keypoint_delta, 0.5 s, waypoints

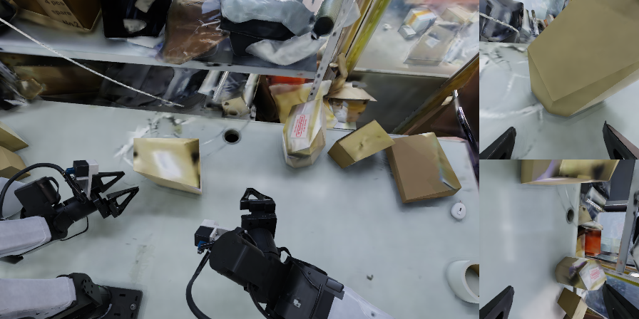R 22 535 125, -14 61 78, 4 -78 62, 88. L -305 636 223, 74 27 62, 67 -37 -64, 86. Camera 700, 0 91 42, 100 0 0

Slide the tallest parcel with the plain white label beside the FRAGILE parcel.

R552468500483494503547517495 L500502491501494499502495500
